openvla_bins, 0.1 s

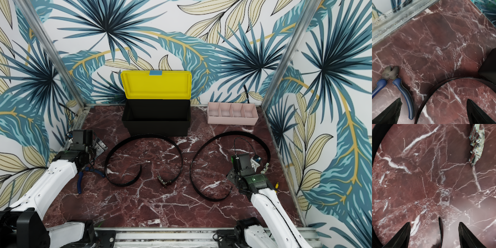R 230 232 821, 15 17 97, 77 60 -22, 60. L -416 122 853, -26 2 97, 72 -66 21, 84. Camera 894, 2 -62 -79

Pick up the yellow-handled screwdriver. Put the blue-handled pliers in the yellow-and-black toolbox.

136 133 128 127 129 125 155 123 134 129 122 126 130 241
